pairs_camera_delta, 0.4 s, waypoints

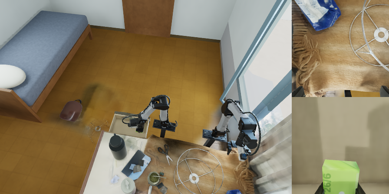R -60 316 1682, -11 55 82, 17 -81 57, 34. L 605 391 1196, -10 89 44, -97 -18 14, 93. Camera 1500, 0 -59 -81

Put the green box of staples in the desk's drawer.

R: position x=-16 y=+21 z=+25 rotation rx=-0.6 ry=-2.1 rz=+1.2 grip=-4 | L: position x=+0 y=+0 z=+0
